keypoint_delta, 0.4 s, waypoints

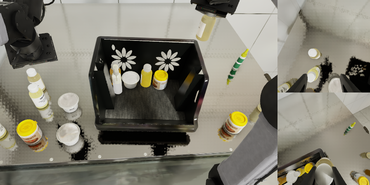R 210 250 505, 26 76 59, 91 2 -42, 27. L -272 377 436, -28 79 55, 91 4 41, 58. Camera 556, 4 76 64, 100 -5 0

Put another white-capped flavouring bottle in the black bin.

R443529495546501478495500495 L446535509528494507513500521
